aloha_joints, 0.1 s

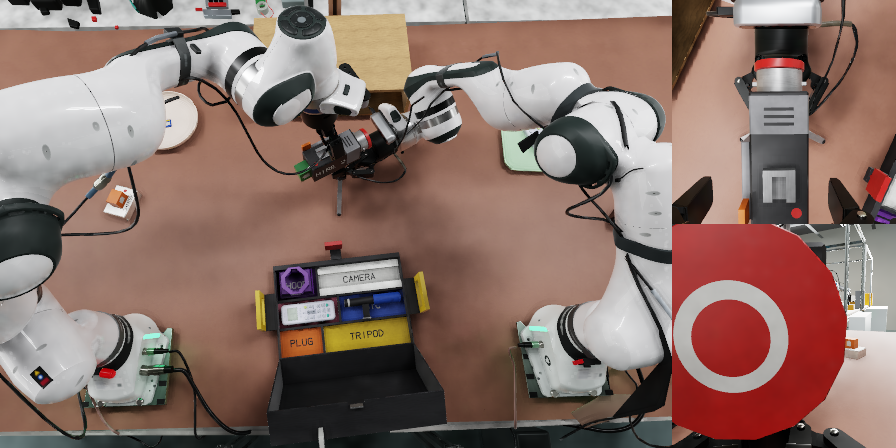R joints 18 54 14 -95 81 102 -147, 417 18 111, -47 88 -7, 88 47 0, 27. L joints -47 15 -4 -105 0 124 11, 415 34 254, 4 -8 -100, -89 -46 0, 90. Camera -57 17 1048, 33 0 -94, -2 -100 0
[-0.815, 0.260, -0.075, -1.828, 0.008, 2.160, 0.193, 1.00, 0.312, 0.938, 0.236, -1.650, 1.407, 1.773, -2.564, 0.30]

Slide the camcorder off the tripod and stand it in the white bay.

[-0.826, 0.309, -0.071, -1.843, 0.027, 2.221, 0.162, 1.00, 0.312, 0.938, 0.236, -1.650, 1.407, 1.773, -2.564, 0.00]
